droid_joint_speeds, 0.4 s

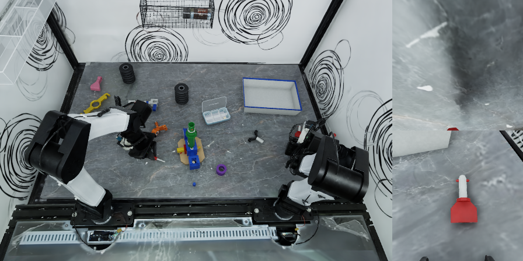R joints -28 78 6 35 -8 -5, 265 -424 34, 76 -27 -60, -33 -94 0, 45. L joints -24 91 47 -44 19 -91, 207 153 39, -10 -32 -94, 93 -37 3, 11. Camera -196 20 860, 53 -4 -85, -3 -100 3

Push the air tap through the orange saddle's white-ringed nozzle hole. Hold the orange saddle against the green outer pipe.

[0.00, 0.00, 0.00, 0.00, 0.00, 0.00, 0.52, 0.00, 0.07, -0.08, 0.15, 0.00, 0.00, 1.00]
